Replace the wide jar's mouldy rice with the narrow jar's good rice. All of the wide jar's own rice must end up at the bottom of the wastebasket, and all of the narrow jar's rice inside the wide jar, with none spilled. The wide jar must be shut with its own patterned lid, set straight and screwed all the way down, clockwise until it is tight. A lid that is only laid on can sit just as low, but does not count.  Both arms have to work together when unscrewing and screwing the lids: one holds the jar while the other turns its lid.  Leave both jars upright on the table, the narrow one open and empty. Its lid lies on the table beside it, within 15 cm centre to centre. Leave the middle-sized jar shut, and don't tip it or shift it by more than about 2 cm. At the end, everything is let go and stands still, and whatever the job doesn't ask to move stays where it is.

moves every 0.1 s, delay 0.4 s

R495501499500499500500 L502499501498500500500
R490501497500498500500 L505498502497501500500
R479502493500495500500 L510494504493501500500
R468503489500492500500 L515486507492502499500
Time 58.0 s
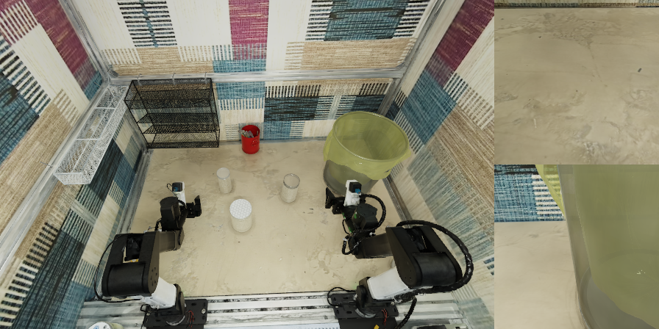C551 R588695377494517598600503505094 L436708377500546589600501500094

R462503486500491499500 L519479508490502499500
R460500485501490499500 L519479505488502499500
R463497486502491500500 L518484500485501499500
R464495485503492500500 L518488495482501500500
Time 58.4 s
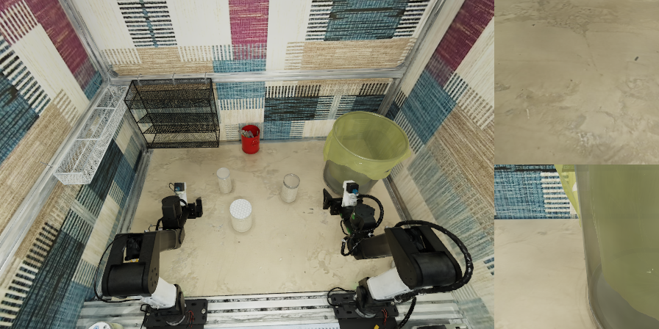C551 R582697375489519598599503511094 L439709378502552585600500497094

R464494485504492500500 L518488492481500500500
R462494484504491500500 L519486491481500500500
R474493489503495501500 L512489490485499500500
R474495488502495501500 L512490488485499501500
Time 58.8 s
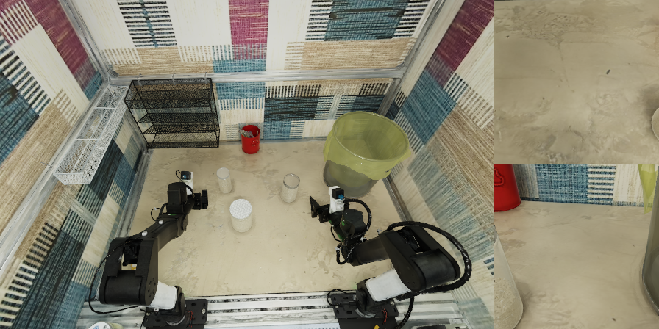C551 R568699370476521595597502524094 L446702381506560579600499493094

R472498487502494500500 L514491486483499501500
R464499483501492500500 L519486487482500501500
R474499488501494500500 L515489490486500501500
R474498488501495501500 L513494486484499501500
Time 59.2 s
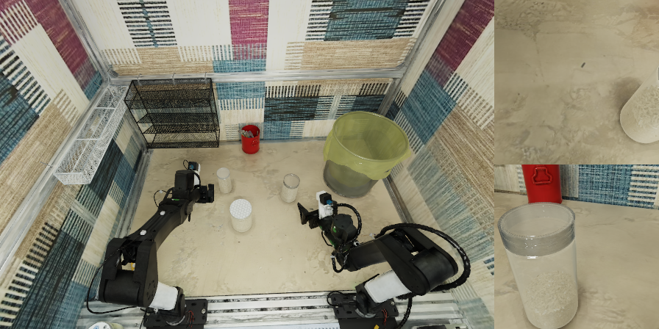C551 R556699366466520592594501534094 L452698381508571570600498491094

R472499488501494501500 L514497481481499502500
R462498483501492501500 L520492482480500502500
R471495489502494502500 L515491485484499502500
R471491491503495503500 L514493481484499503500
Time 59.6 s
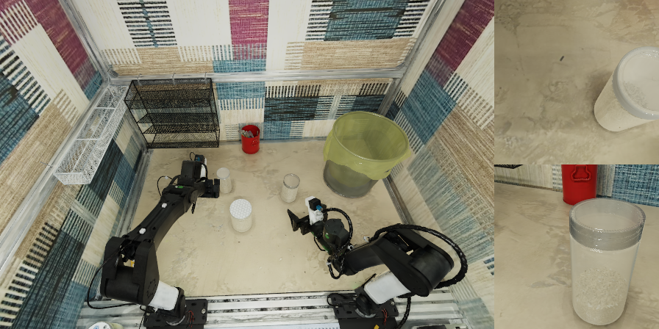C551 R546700361457520588590500544094 L458692379510578562599496489094

R469492490502495503500 L514496476481498503500
R460493485502492503500 L519494475480499504500
R469492490502494503500 L515495479484499503500
R471494490501495503500 L514498476484499504500
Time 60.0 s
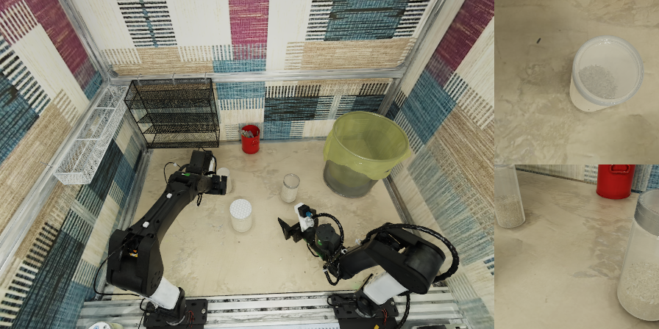C551 R536702355449522583585499553094 L466687377511586550599495487094

R469494488501495503500 L514501472482498505500
R461494482501492502500 L520500471480499505500
R471495488501495502500 L515500476484499504500
R474496489501496502500 L514504473484498505500
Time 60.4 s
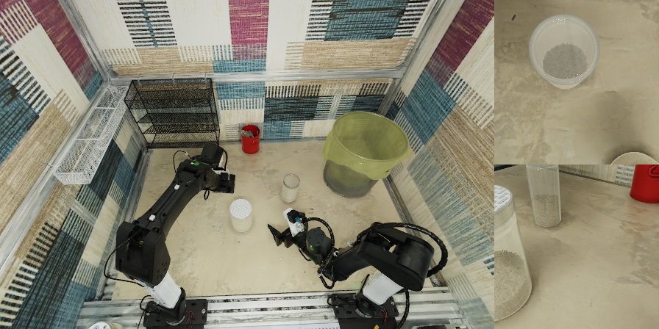C551 R526702349441522578579499561094 L473685373511592538599495485094

R477499490500497501500 L514507471483498506500
R474498488500496501500 L518507472483498506500
R478496491500497502500 L515506475485499505500
R487497496 L509506477487498505500
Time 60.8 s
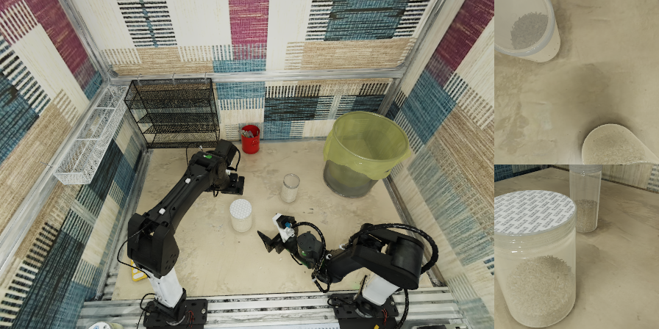C551 R515701344434521572574499568094 L481684368508596525599495485094

R494499500 L505506480488498504500
R497499501 L505506482490498504500
R497499502 L505506484491499503500
R497498501 L505505485492499503500
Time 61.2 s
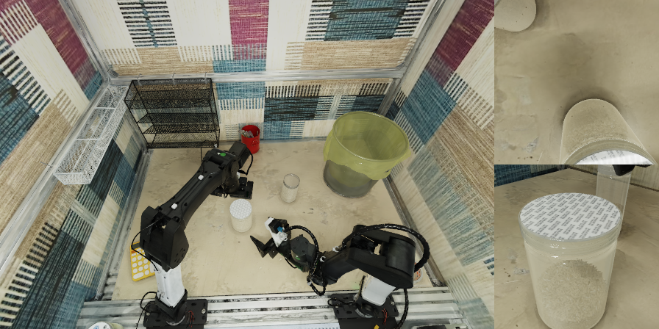C551 R509701340430521568570498572094 L487686362505599514599497484094

R497498501 L505503487492499503500
R497498501 L504503488492499503500
R498499501 L504504487492499503500
L502503487493499503500
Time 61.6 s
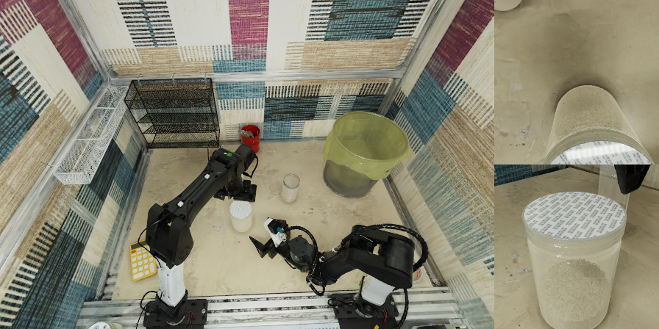C551 R509701340431521569570498571094 L490688360503600508599498484094

L500502489494499503500
L498500491495499502500
L497499493496499502500
L497499493496499502500
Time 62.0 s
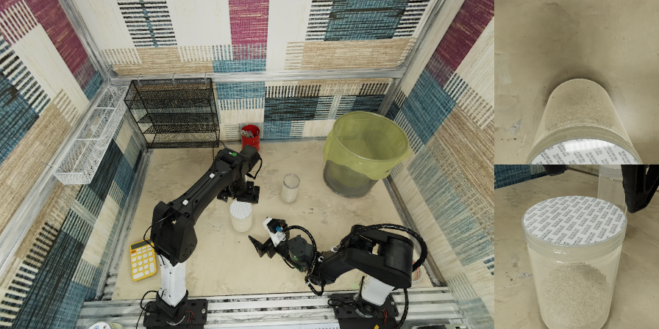C551 R508701340431520569571499571094 L492689359502600504599499484094

L497499493496499502500
L497500494497499502500
L498501495497499501500
L499501496
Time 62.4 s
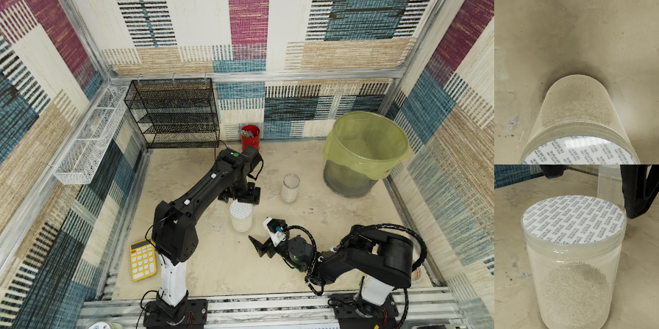C551 R508701340431520569571499571094 L492689358501600503599499485094

L500501498
hold
hold
hold
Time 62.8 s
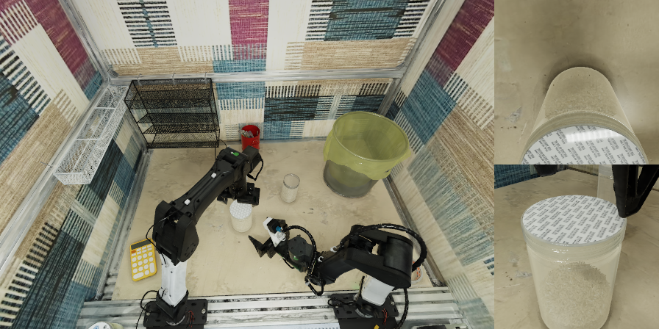C551 R508701340431521569571499571094 L491689357500600500599500486094

L502500496500501500500
L504501492
L503501492
L501501494
L499504497
L498506498
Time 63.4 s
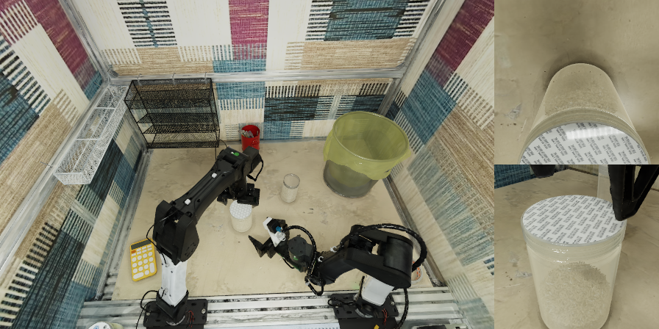C551 R508701340431520569571499571094 L492689356500600500599500485094

L498511499
L499512500
L500511501
L500510502503501498500
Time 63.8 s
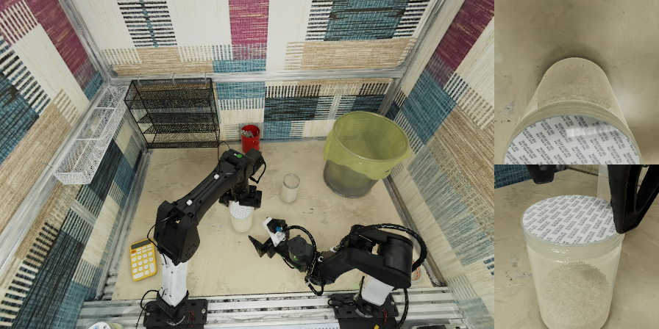C551 R508701340431521569571499571094 L493691354499600498599501485094

L501506503504501498500
L502502504504501498500
L501498505504500498500
L499497504504500498500
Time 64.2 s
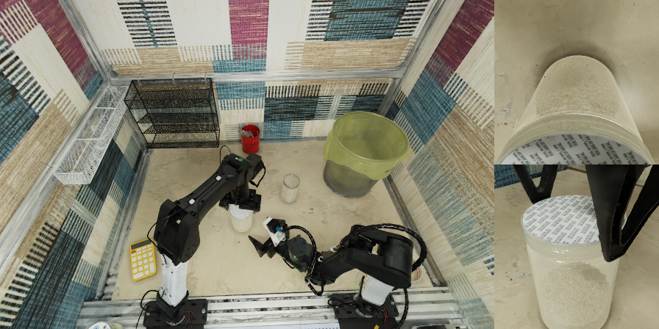C551 R508701340431520569571499571094 L492696353498600496599502485094

L498497503503500498500
L498497502503500499500
R498500502 L498497501503500499500
R496500504501501501500 L498497501
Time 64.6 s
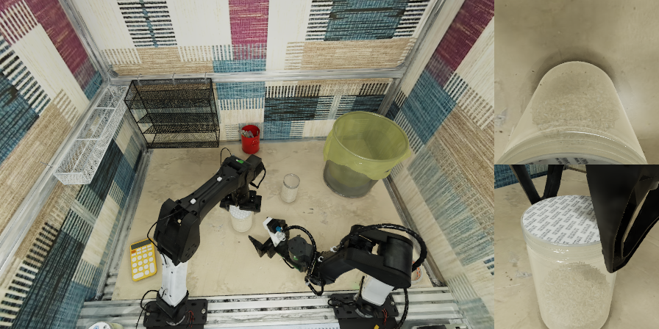C551 R508701340431520569571499571094 L493697354499600498599501485094

R494500507502502501500 L497497501503500499460
R493500508502502502500 L497495501503500499460
R486499514505504504500 L497490504503500499460
R480498521507506506500 L495486506502500499460
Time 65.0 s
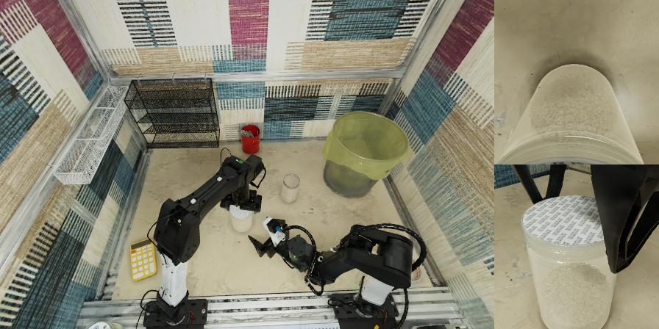C551 R507701341431520569571500571094 L493698354499600498599501485094

R475503527509508508500 L492485510502500499460
R474504529510509509500 L489483515
R479501526509509509500 L488485515
R481496527509510509500 L489489512
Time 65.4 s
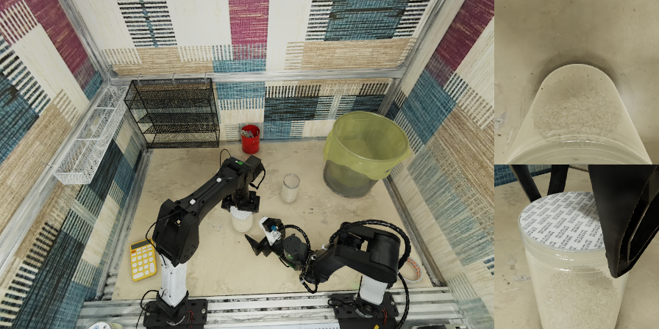C551 R502704344432519571572499569094 L492698354499600498599501485083

R482494529509512508500 L491493508
R489494522507510506500 L494496505
R494497519505510503500 L496498504
R497498517504509502500 L499500503
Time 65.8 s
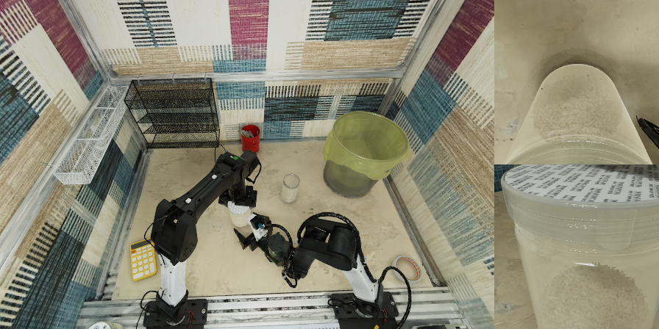C551 R493709352436511576577499564094 L490694359501600501599499486083

R496498516503509502500 L500501502
R497501513502507501500 L500501502
R502502508501505499500 L501501503
R503503504501503498500 L501501502
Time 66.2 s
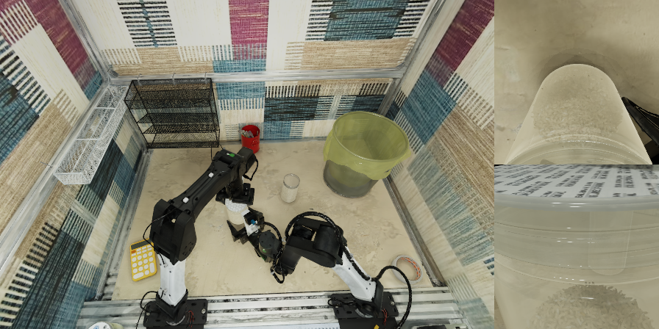C551 R488708359443503582582500557094 L488693359500600501599500486083

R503505502 L500503502
R502505501 L500503501
R502504501 L500502501
R502503501
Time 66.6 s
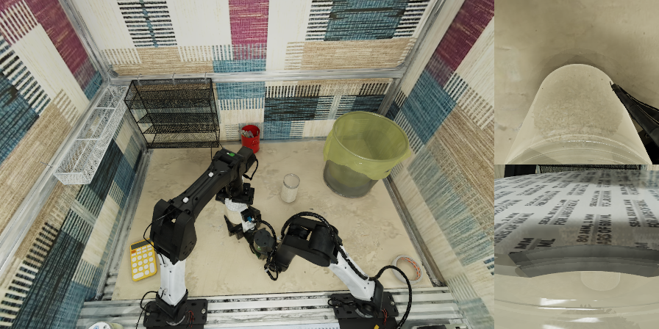C551 R486707362447500585585501553094 L488692359500600501599500485083

R502503501500501499460
R502503501500501499460
R501503500500500499460
R501503500500499499460 L502500501
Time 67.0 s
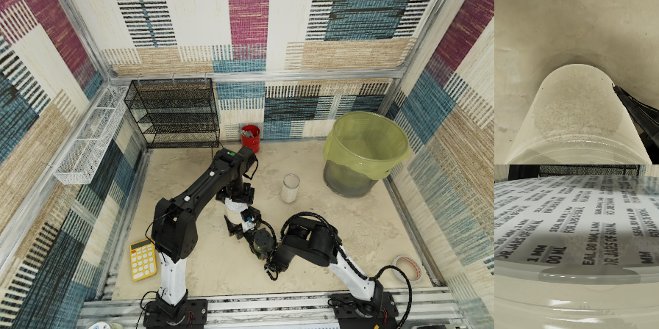C551 R486708362447500585585500553094 L488693360500600500599501485083

R501503500500499499460 L501499502
R501503500 L501499501501482499490
R501503500 L501499501500464499490
R501502500 L501500500500444499490
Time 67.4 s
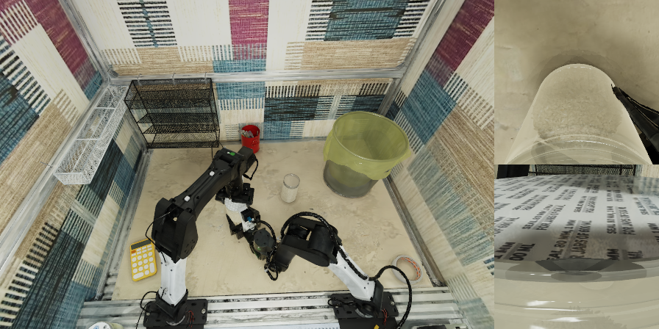C551 R487708362449501586586500551082 L488693359499600500599501485083

R501502500 L501499501500430499490
R501502500 L501499500500421499490
R501502500 L501499500500417499490
R501502499 L501499500500420498490
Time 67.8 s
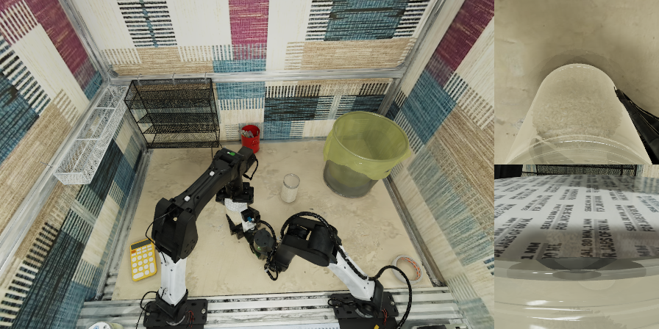C551 R487708362448500585585500552082 L488693359499600500600501505083

R501502499 L501499500500424498490
R501502499 L501500500500446499490
R501502499 L501499500500466499490
L501496500500482499490
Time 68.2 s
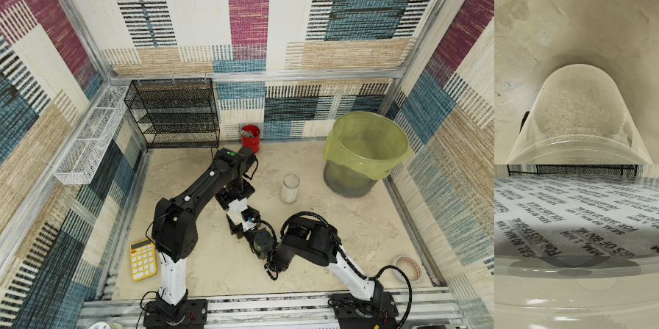C551 R487708362448500585585500552082 L488693360500600499571501571083

R498491500501500504490 L500494499500490500490
R498489500502500505490 L499492498500494501490
R498490500501500504490 L499490499500496501490
R497492500501500503490 L497490500
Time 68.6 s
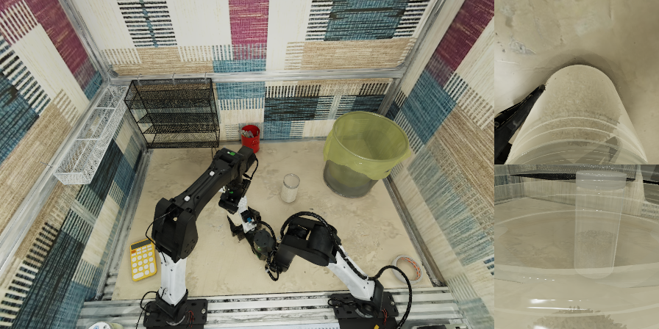C551 R488712362448504585585496552082 L489693360501600500536500593083

R497492500501500503490 L494493498497498502490
R498492500501500503490 L491498495495498503490
R498492500501500503490 L489500495494498504490
R498492501501500503490 L489501494494499504490
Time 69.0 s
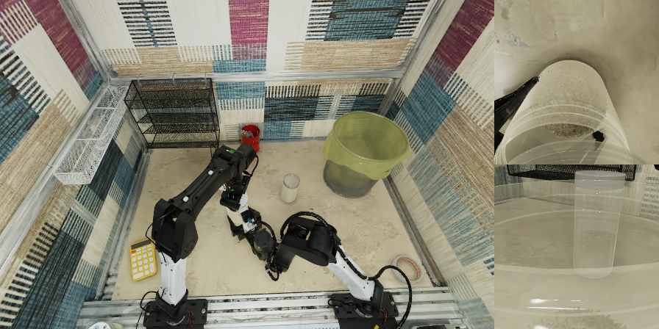C551 R488711362448503586586497552082 L490688362504600504532495595083

R498492501501500503490 L490500495494499504490
R499493501 L491501494495500504490
R499494501 L492503493495500504490
R500496500 L492505492494500504490
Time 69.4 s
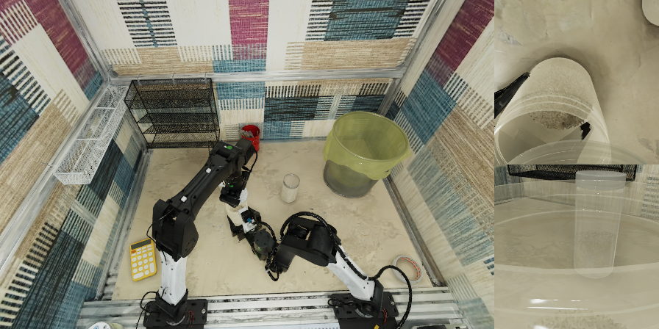C551 R488711362448503585585497552082 L489686364504600505531494595083

R500497500 L493506492495500504490
R500497500 L493506493495500503490
R500498500 L493506492495500503490
L493506492495500503490
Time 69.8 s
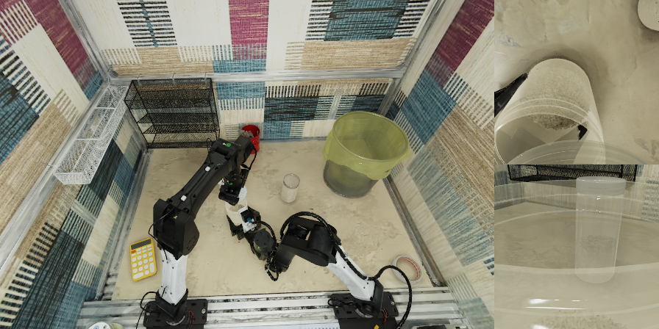C551 R487710362448502586585498552082 L489684364504600504530495595083

L494506492496500503490
L496506494496500503490
L497505496497500502490
L498504497
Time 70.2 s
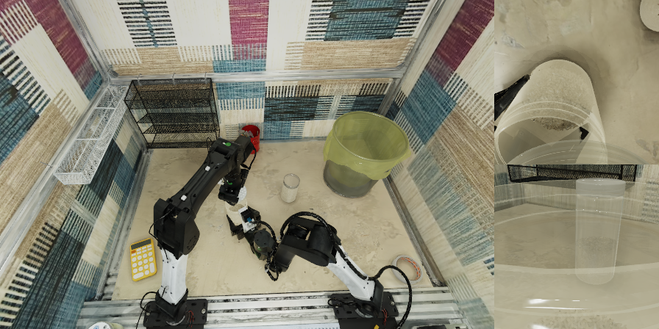C551 R487709362448501586585498552082 L488684364503600503530496595083

L499501499
hold
hold
hold
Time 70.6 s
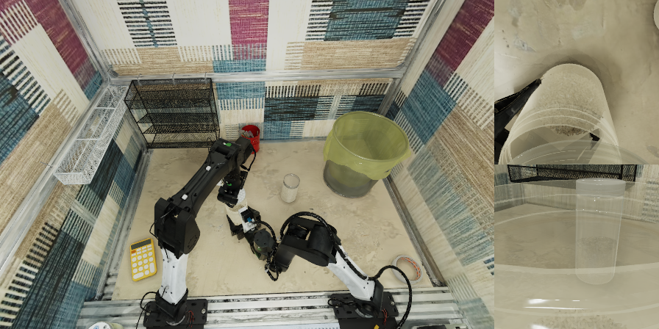C551 R487709362448501585585498552082 L487686363501600500530500595083

hold
hold
hold
hold
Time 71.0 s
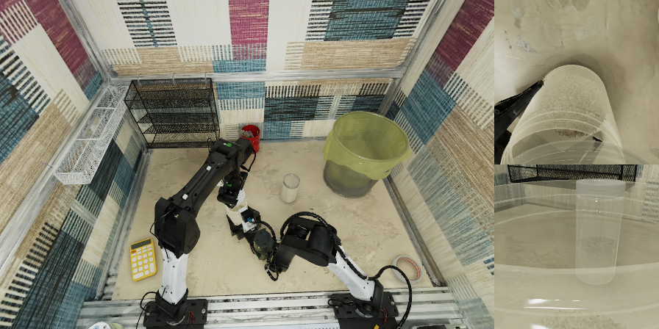C551 R487709362448501585585498552082 L487686362501600499530501595083

L497497501501502500490
L494496502501504500490
L486491503502508499490
L480487504502511499490
R502498502 L471482504503516499490
R504496504499501501490 L466478504504521498490
